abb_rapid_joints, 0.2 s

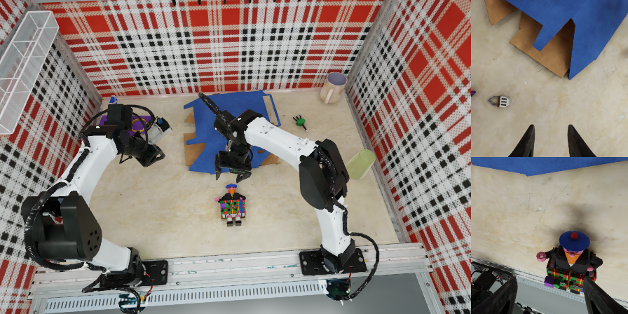R joints 41 119 102 -71 -23 42, 265 8 114, -24 31 -92, -6 -95 -30, 69. L joints -2 90 70 -50 21 43, 350 233 156, 33 -36 -87, -76 -66 -1, 35. Camera -111 3 874, 51 -3 -86, -6 -100 0
T_ROB_R: MoveAbsJ [40.5,119.5,101.7,-71.2,-23.2,41.7], vmax, fine, tool0;
T_ROB_R: g_MoveTo 68.8;
T_ROB_L: MoveAbsJ [-1.9,89.5,70.4,-49.7,20.8,43.0], vmax, fine, tool0;
T_ROB_L: g_MoveTo 34.7;

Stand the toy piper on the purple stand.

T_ROB_R: MoveAbsJ [41.4,127.5,111.9,-84.7,-13.5,40.5], vmax, fine, tool0;
T_ROB_R: g_MoveTo 69.9;
T_ROB_L: MoveAbsJ [2.2,91.2,76.0,-46.7,21.6,39.6], vmax, fine, tool0;
T_ROB_L: g_MoveTo 36.1;
